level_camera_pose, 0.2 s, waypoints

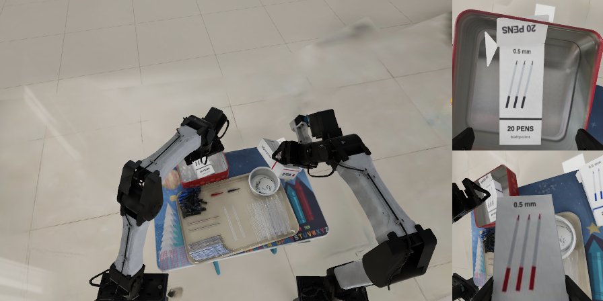R 173 722 457, -48 79 37, 87 47 12, 63. L -92 851 557, -12 94 31, 90 -3 44, 94. Camera 966, 0 83 56, 100 0 0
R543680364452579537587547512063 L477713389488594531590497544094

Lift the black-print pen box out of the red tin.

R543680364452579537587547513024 L476715389485595529590501544095
